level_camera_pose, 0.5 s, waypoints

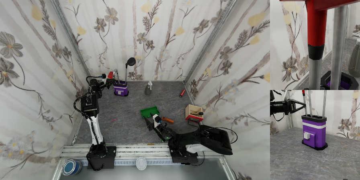R 109 706 318, -56 -3 83, 83 0 56, 54. L -193 675 668, 85 -4 53, 53 9 -85, 11. Camera 897, 1 78 63, 100 -1 0
R527676329444497583583500556054 L452669417585496553553509415011

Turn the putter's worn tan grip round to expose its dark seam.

L452643416586496552552510415000
